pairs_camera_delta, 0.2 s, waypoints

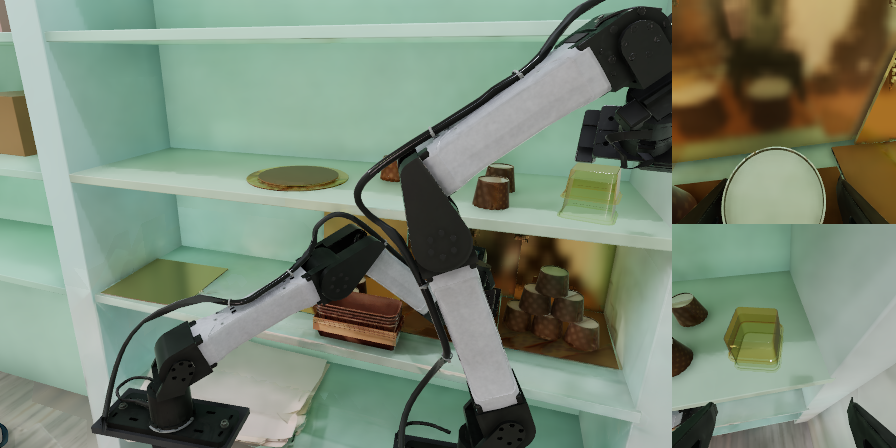R 392 -86 616, 44 18 88, 87 17 -47, 90. L 326 157 1101, 45 -6 89, 88 17 -44, 71. Camera 553, 0 -94 -34

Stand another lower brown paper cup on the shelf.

R: position x=+0 y=+0 z=+0 rotation rx=+0.0 ry=+0.0 rz=+0.0 grip=+1 | L: position x=-1 y=+1 z=+0 rotation rx=-0.4 ry=+0.0 rz=+0.1 grip=-5
